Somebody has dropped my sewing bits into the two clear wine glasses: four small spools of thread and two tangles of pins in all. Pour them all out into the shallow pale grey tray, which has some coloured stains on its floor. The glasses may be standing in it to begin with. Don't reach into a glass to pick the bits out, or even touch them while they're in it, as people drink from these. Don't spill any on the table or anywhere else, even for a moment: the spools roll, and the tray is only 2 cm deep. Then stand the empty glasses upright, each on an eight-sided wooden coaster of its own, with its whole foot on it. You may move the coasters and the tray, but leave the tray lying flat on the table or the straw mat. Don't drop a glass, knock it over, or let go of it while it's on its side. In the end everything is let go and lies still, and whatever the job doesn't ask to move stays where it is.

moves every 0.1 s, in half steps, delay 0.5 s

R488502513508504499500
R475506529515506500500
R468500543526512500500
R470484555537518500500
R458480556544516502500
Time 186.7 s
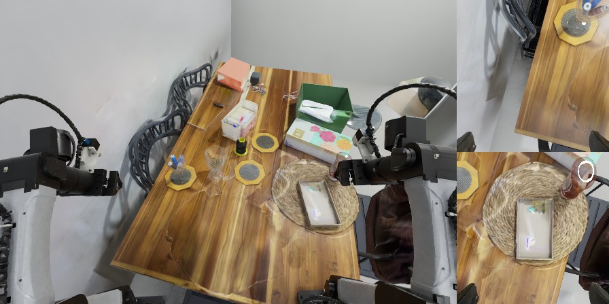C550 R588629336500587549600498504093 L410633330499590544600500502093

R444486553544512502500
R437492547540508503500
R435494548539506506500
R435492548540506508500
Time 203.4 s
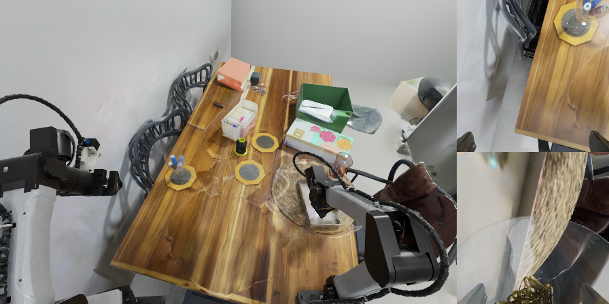C550 R602691342564574521570433526079 L410633330499590544600500502093

R505490465456500483490
R503490464456500481490
R504488466456500481490
R504488466456500481490
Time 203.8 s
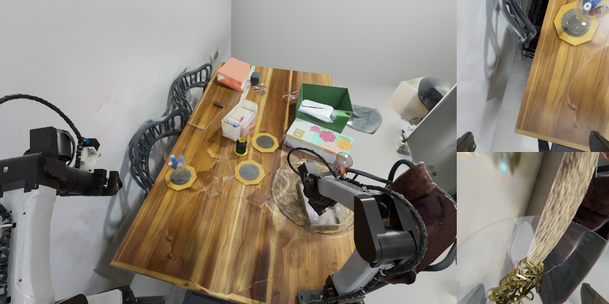C550 R601692345568573512566433534079 L410633330499590544600500502093

R504486468456500483490
R505484465456500483490
R505484464456500481490
R505484464456500481490
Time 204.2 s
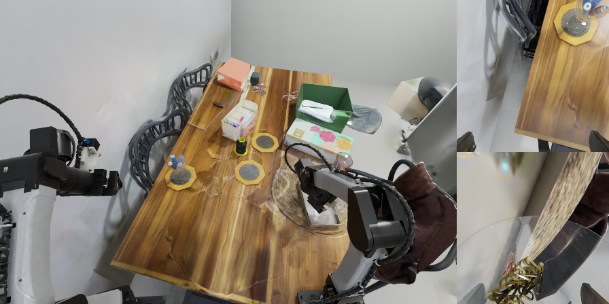C550 R601690346570571505563434540079 L410633330499590544600500502093

R504484462454498482490
R506482461452498483490
R508476460455498484490
R507472458459498484490
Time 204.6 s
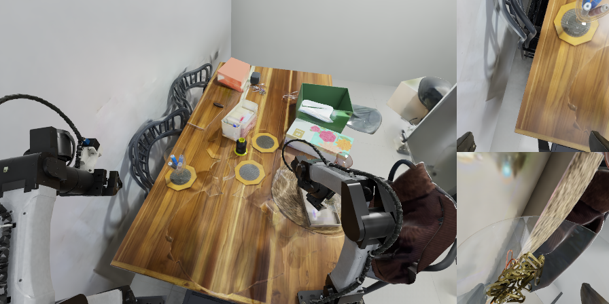C550 R601689347573569499561436546079 L410633330499590544600500502093

R507466458464498485490
R507462458467498487490
R508460462474500489490
R508460467479500491490
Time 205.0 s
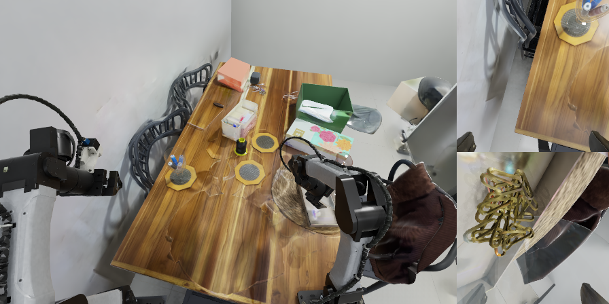C550 R600688348575566494559438551079 L410633330499590544600500502093

R508464467479500491490
R507466465479500491490
R509466464479500491490
R508468462479500491490
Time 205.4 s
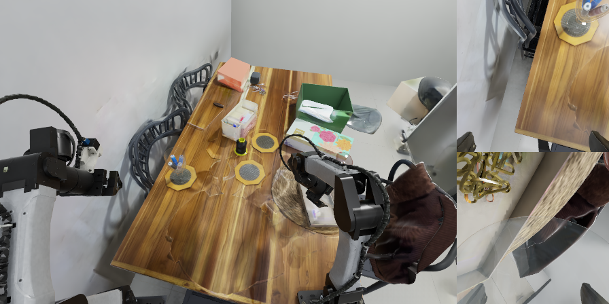C550 R600686348576565491558438553079 L410633330499590544600500502093

R509468464479500491490
R509468464479500491490
R507470465479500491490
R506476467480498493490
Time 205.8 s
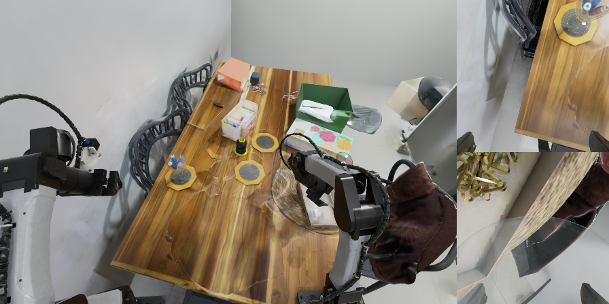C550 R600685348576565492558438553079 L410633330499590544600500502093

R505482470481498495490
R502488473483498496490
R500494478486500497490
R500498485489500500490
R499500492494500500490
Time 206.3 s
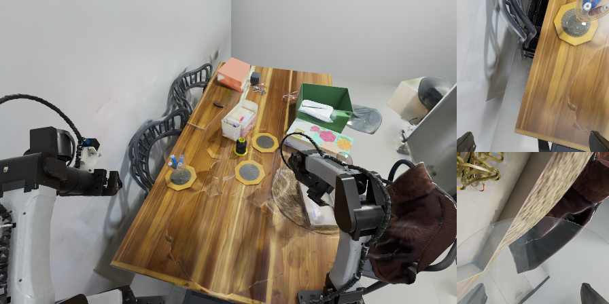C550 R601683347577563490557438553079 L410633330499590544600500502093

R500502496
hold
hold
hold
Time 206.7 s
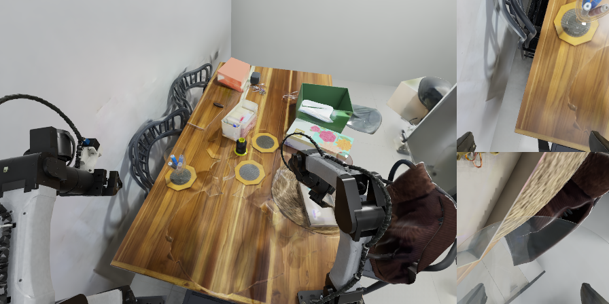C550 R601681345578561487556440557079 L410633330499590544600500502093

hold
hold
hold
hold
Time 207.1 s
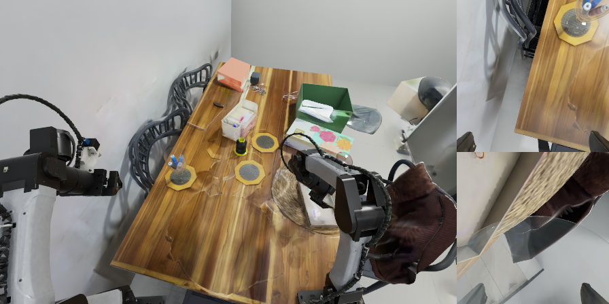C550 R601680344579560486556440558079 L410633330499590544600500502093

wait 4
R494488500509502507490
R487474499520504511490
R469466515533506517490
R453464528543504521490
R436476545548504524490
R427482560553504524490
R426486567558504526490
R427486570561504527490
R427484570561506529490
R429484574564506530490
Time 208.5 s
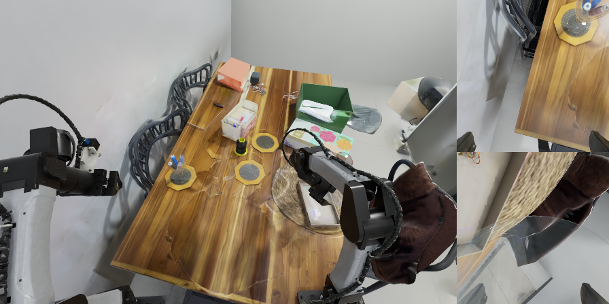C550 R598675345575566494560437549079 L410633330499590544600500502093

R426482578564504530490
R424480578567504531490
R423478576565504532490
R424480574565504534490
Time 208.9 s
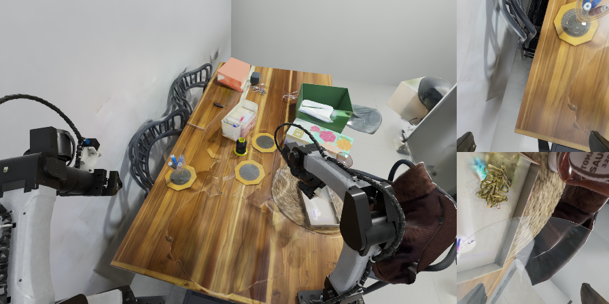C550 R588673352568573510566434536079 L410633330499590544600500502093

R424478574565502534490
R425474576568502535490
R422466579569502537490
R421460582571502538490
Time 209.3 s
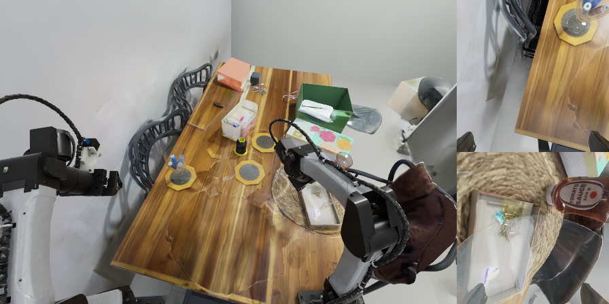C550 R578671360560575528573434519079 L410633330499590544600500502093

R421454582574502539490
R420448580576502538490
R422440579577502540490
R423432581579502541490
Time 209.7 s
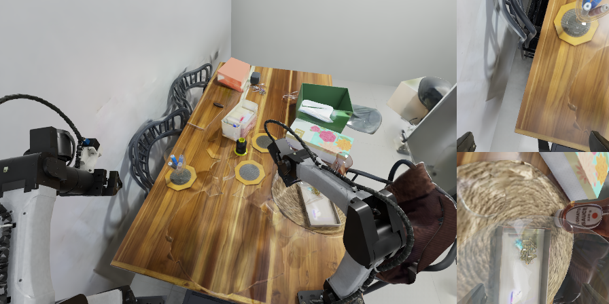C550 R569671366553572545579439506079 L410633330499590544600500502093

R424424578582504542490
R424416578584504542490
R423412576584504544490
R422414575585502545490
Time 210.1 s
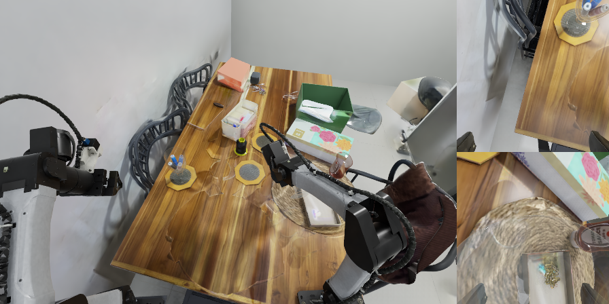C550 R560671372544566561586449495079 L410633330499590544600500502093

R423422570581502545490
R424432567578502544490
R424432563576500545490
R426428558577500547490
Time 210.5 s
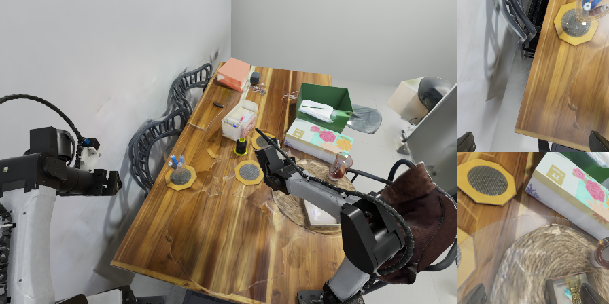C550 R551668378536554576591461485079 L410633330499590544600500502093

R427426555579498546490
R424426552581496547490
R426454547568494541490
R427474543557492535490
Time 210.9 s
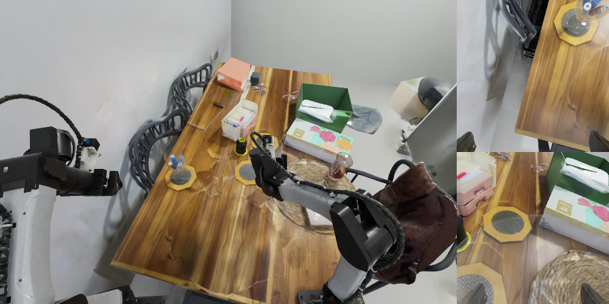C550 R541664385530536588594476477079 L410633330499590544600500502093

R438472538550492532490
R450472531542494528490
R462478524536494526490
R473470519534496525490
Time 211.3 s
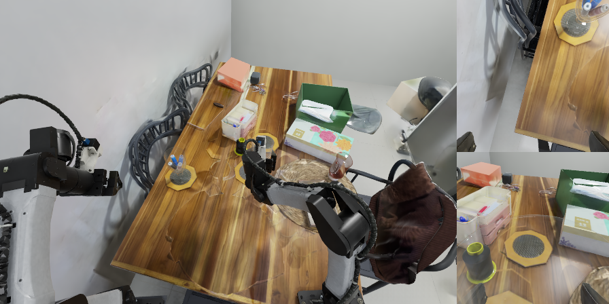C550 R532665391527519594596492474079 L410633330499590544600500502093

R474466517534494525490
R476474514525494520490
R477484512520492518490
R476494510516492513490
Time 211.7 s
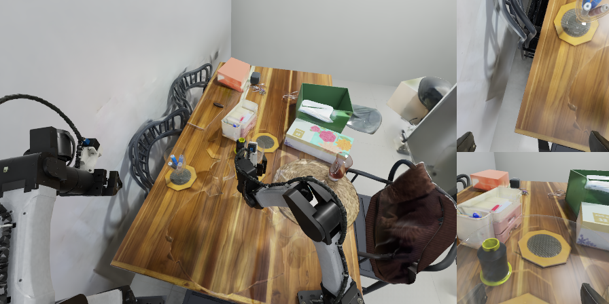C550 R526674395525513596597495475079 L410633330499590544600500502093

R478508509511492511490
R478506509511492511514
R476506510511490511514
R478506509511490511513
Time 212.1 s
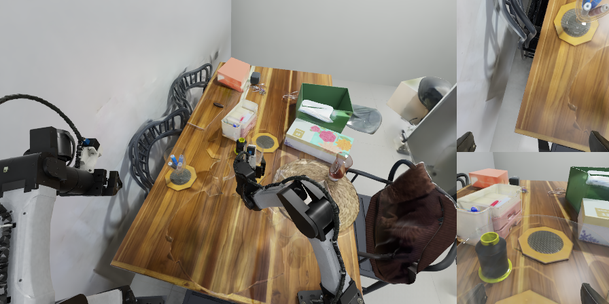C550 R526678395526513596597495474079 L410633330499590544600500502093

R476506510511490511500
R476506510511490511500
R476506510511490511500
R481500484511496511500
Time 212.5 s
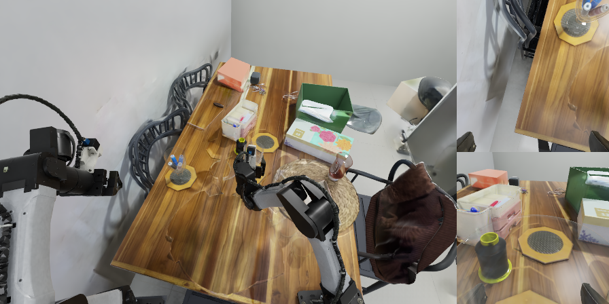C550 R526678395526512596596496474086 L410633330499590544600500502093

R485486458512504513500
R471478434511500511500
R460476421507496508500
R457462425508494510500
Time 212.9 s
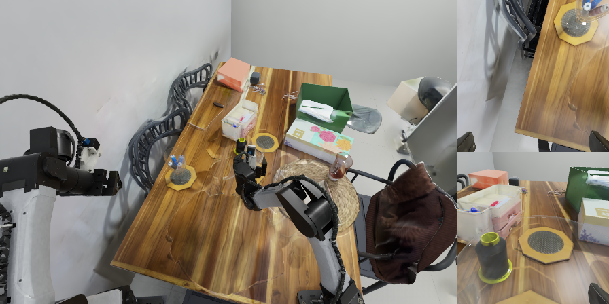C550 R525679396526512596596496474092 L410633330499590544600500502093

R452446435512490513500
R451444442510488513500
R447452444506484510500
R464460459506488510500
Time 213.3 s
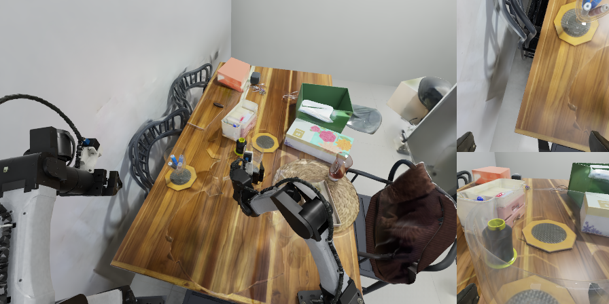C550 R521683390525513596597495476092 L410633330499590544600500502093

R456464466506488509500
R446464474506484509500
R429462473503480507500
R438460480504482509500
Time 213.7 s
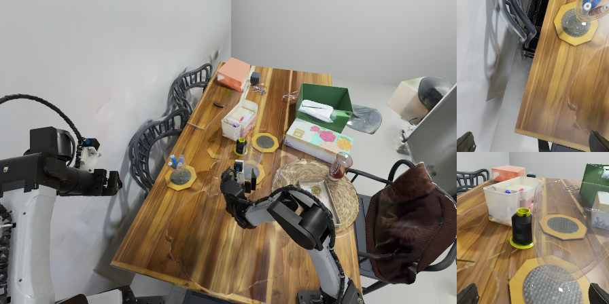C550 R511681379516512598599494484092 L410633330499590544600500502093

R432460486504480509500
R429464490503480507500
R414464490503476507500
R429472490502480506500
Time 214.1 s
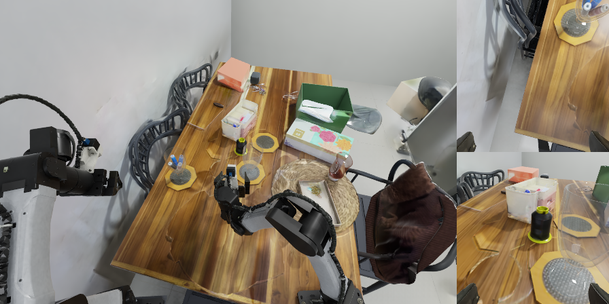C550 R503680373508513599600494492092 L410633330499590544600500502093

R428488488501478502500
R426500489499478498500
R414500490499474498500
R429498490499478498500
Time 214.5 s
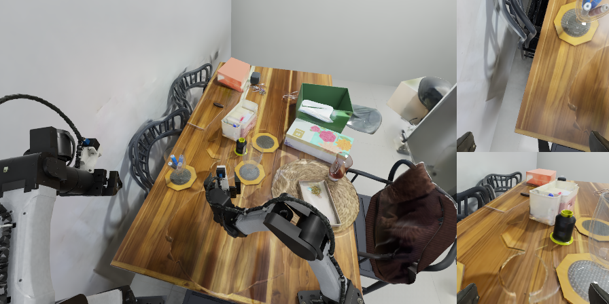C550 R492676371499512599600497502092 L410633330499590544600500502093

R426492489500478500500
R423492490500478500500
R409492489500476500500
R428496488500480500500
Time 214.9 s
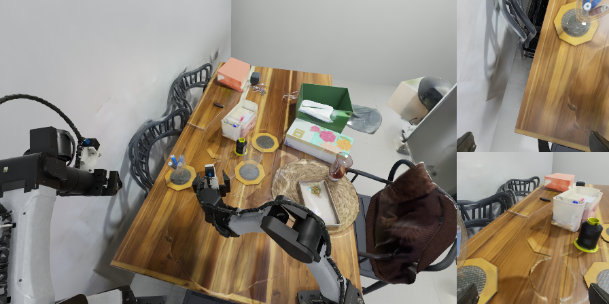C550 R480673369488511599599499512092 L410633330499590544600500502093

R430498492503480501500
R435498498503482503500
R433496505504484505500
R438494501503484503500
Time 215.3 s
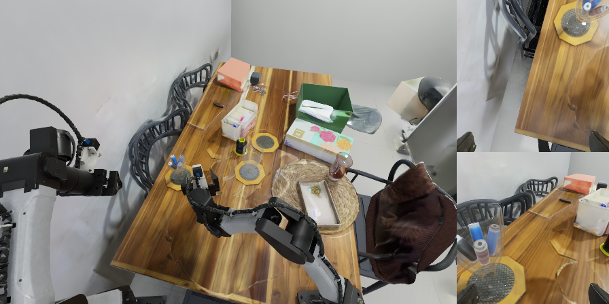C550 R468671368478511597598499522092 L410633330499590544600500502093

R456494498503488503500
R473502502503492501500
R485510510502496499500
R491516515
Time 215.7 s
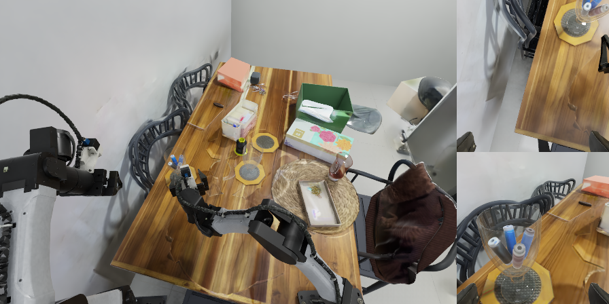C550 R457671368470510595595500531092 L410633330499590544600500502093

R494516517499500498500
R496512517
R497508519
R499508518503502501500
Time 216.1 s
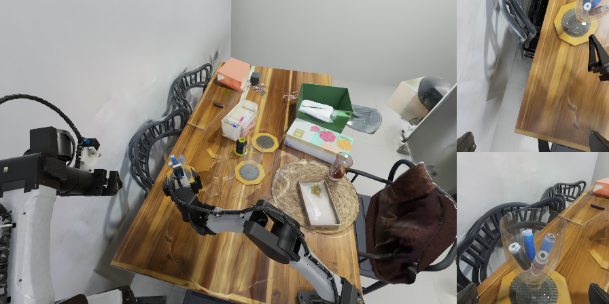C550 R451671368465509593594500535092 L410633330499590544600500502093

R501510519
R503506518
R504498516
R505492513
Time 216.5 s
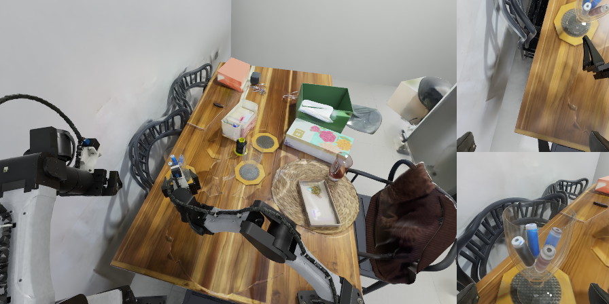C550 R449674369465511593593498536092 L410633330499590544600500502093

R503490514
R504492511
R504492511
R504494511
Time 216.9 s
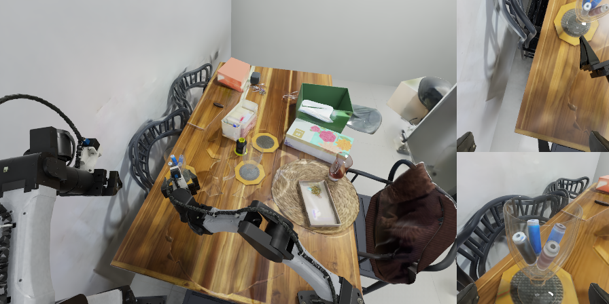C550 R449676369465512593593497535092 L410633330499590544600500502093

R501494508
R499494503
R497496499
R497496497
hold
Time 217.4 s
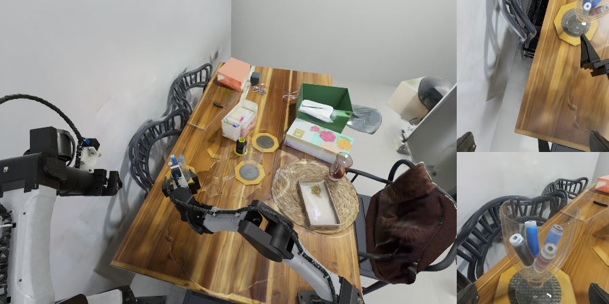C550 R449676370466511593594497535092 L410633330499590544600500502093

hold
hold
hold
R492516516495498493500
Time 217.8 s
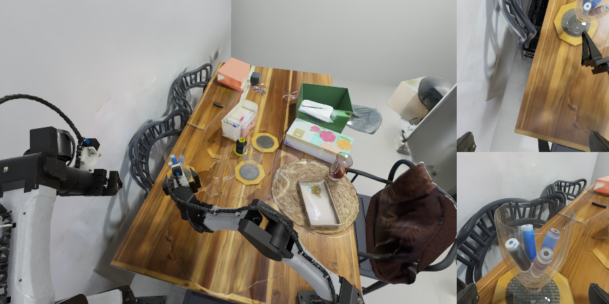C550 R449675372466510594594498534092 L410633330499590544600500502093

R482530535493494488500
R477532555493496488500
R486532562493498488500
R491530558494500490500
R492524544494500491500
R491516532495500493500
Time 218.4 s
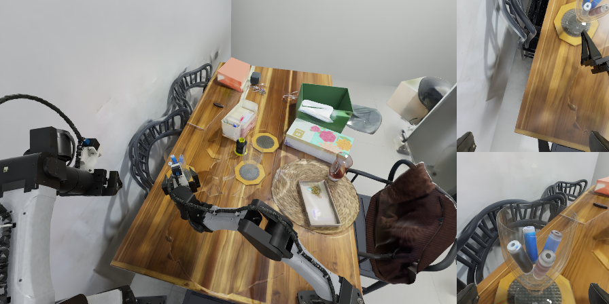C550 R448675372465510593594499535092 L410633330499590544600500502093

R492512523496500495500
R495508519497500497500
R499508520
R499508520499500498500
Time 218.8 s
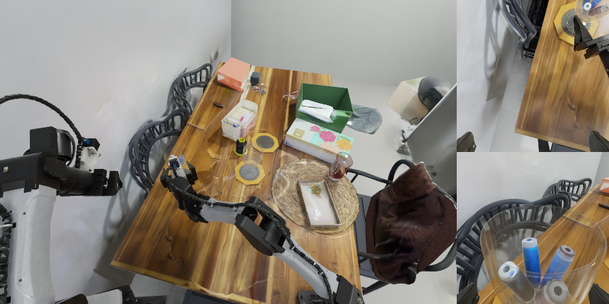C550 R445677382465511593593498536092 L410633330499590544600500502093

R499506518
R499506518499502498500
R500508515
R502508510
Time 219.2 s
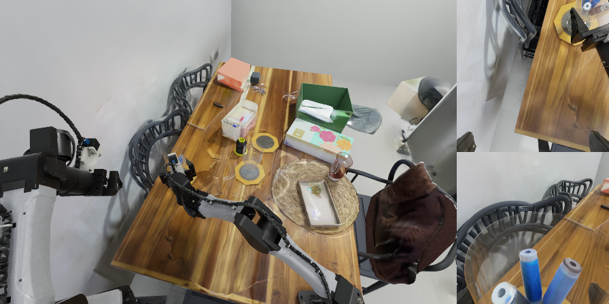C550 R443677386465511593593498535092 L410633330499590544600500502093

R504510505
R503510503
R503510503
R503510503
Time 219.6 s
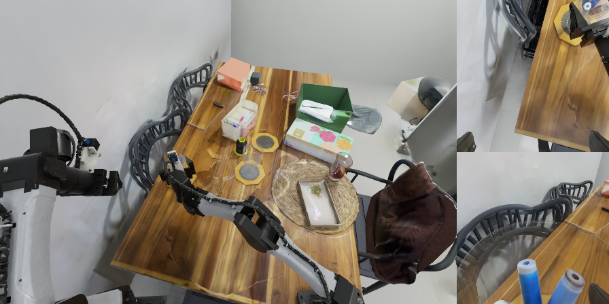C550 R442676388465509593594499535092 L410633330499590544600500502093

R503508503
R503506503
R503504503
hold
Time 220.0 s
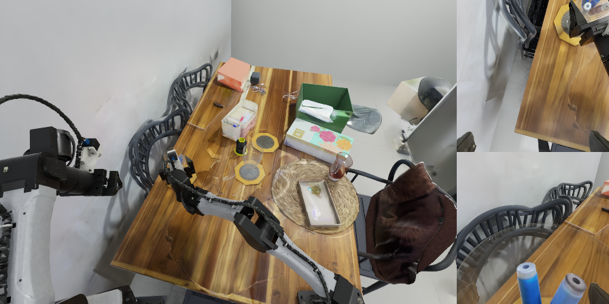C550 R442676389465509593594499535092 L410633330499590544600500502093

hold
hold
hold
hold
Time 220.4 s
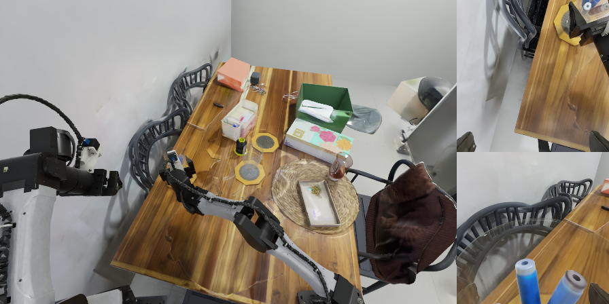C550 R442678389465511593594498535092 L410633330499590544600500502093

R500500500501500502460
R500500500501500502460
R497500497501498502460
R497500497501500502460
R499500498501500502460
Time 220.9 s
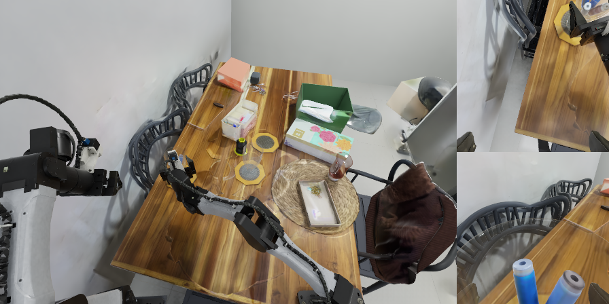C550 R443678389466511593594498535092 L410633330499590544600500502093

R501452497506500510490
R504404499510502520490
R523380493509506522490
R545360488505510524490
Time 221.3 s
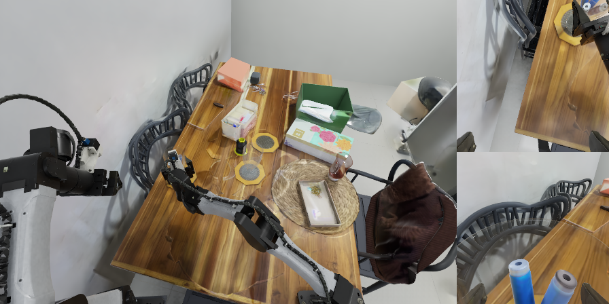C550 R443678390466511593594498535080 L410633330499590544600500502093

R542360487505510524490
R560360484502512521490
R548360489508512525490
R538358493510510526490
R525358503516508528490
R549362493510512526490
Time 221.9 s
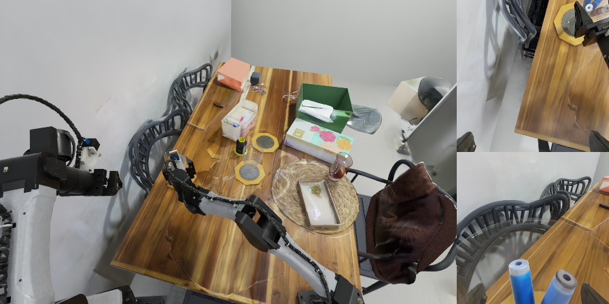C550 R445677388466513593594498534080 L410633330499590544600500502093

R549360493510510526490
R542356496512510525490
R526358505516510528490
R542362496512512525490
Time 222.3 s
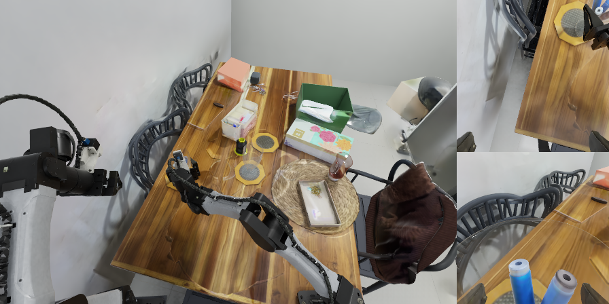C550 R449677386469518593595497532080 L410633330499590544600500502093

R539362495512510525490
R535360497513510527490
R525352503516510530490
R520356503518508529490
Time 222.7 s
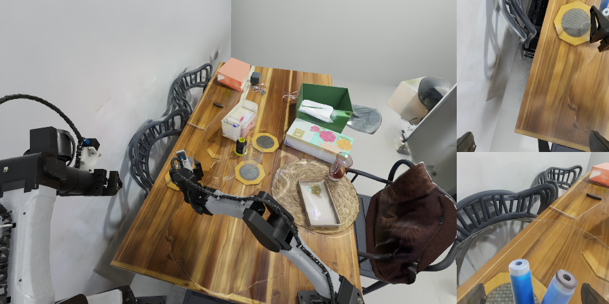C550 R453676385471521593595496531080 L410633330499590544600500502093

R546366492512512525490
R575372483506516521490
R568372488508514520490
R573382488506516519490
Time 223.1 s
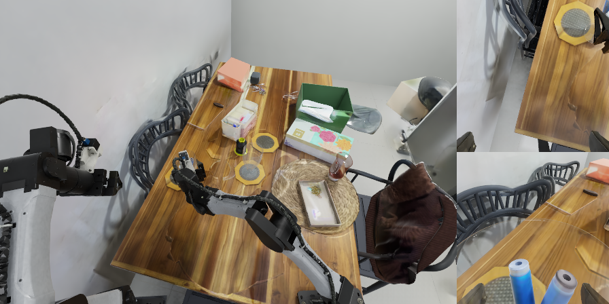C550 R456676384472523593595496530080 L410633330499590544600500502093

R555398491507514519490
R570422480500514511490
R579432477499516507490
R594436471495516504490
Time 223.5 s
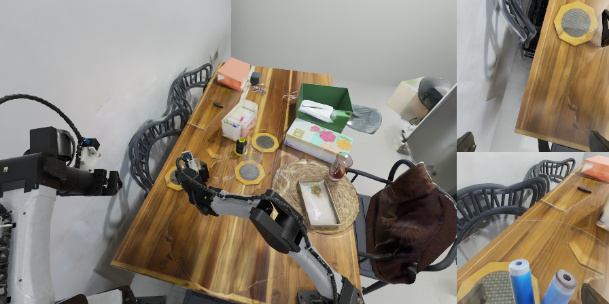C550 R461674382475526593596496527080 L410633330499590544600500502093

R579426481499516507490
R579422481501516508490
R582428478500518506490
R594440471496518501490
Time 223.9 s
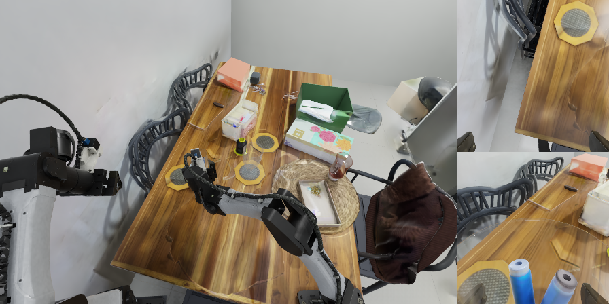C550 R470671380479529593597496523080 L410633330499590544600500502093

R578442479499516503490
R581442480499518503490
R585446476498518501490
R598452469494520496490
